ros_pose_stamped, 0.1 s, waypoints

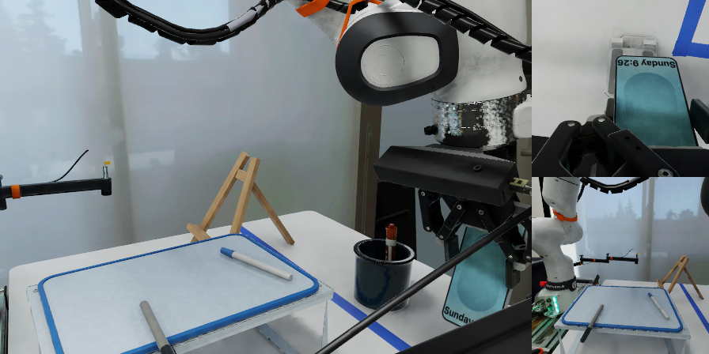R 611 -319 166, 21 -1 -98, -12 99 -4, 70. Camera 156 -612 404, 46 85 -25, 88 -48 0
pose: {position: {x: 0.6107, y: -0.3191, z: 0.1660}, orientation: {x: -0.061, y: 0.992, z: -0.012, w: 0.107}}
gripper: {position: 0.0705}

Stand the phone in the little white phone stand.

pose: {position: {x: 0.6336, y: -0.3309, z: 0.1395}, orientation: {x: -0.041, y: 0.994, z: 0.008, w: 0.100}}
gripper: {position: 0.0310}
